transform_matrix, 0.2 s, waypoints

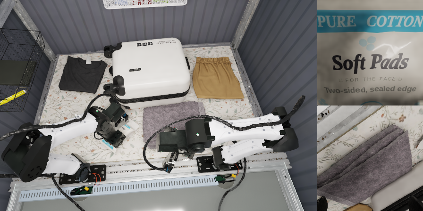R 65 -102 151, 35 14 -92, 46 83 30, 93. L 154 172 13, 5 -5 -100, -65 -76 0, 81. Camera -182 -21 878, 50 -3 -86, -8 -100 -1
right matrix: -0.813 0.462 0.354 0.065 0.535 0.833 0.142 -0.102 -0.229 0.305 -0.925 0.151; gripper: 0.093
left matrix: 0.754 -0.654 0.053 0.154 -0.653 -0.756 -0.046 0.172 0.070 0.000 -0.998 0.013; gripper: 0.081

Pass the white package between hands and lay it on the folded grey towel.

right matrix: -0.816 0.453 0.358 0.066 0.526 0.840 0.136 -0.102 -0.239 0.300 -0.924 0.151
left matrix: 0.755 -0.653 0.054 0.154 -0.652 -0.757 -0.040 0.172 0.067 -0.005 -0.998 0.013; gripper: 0.073
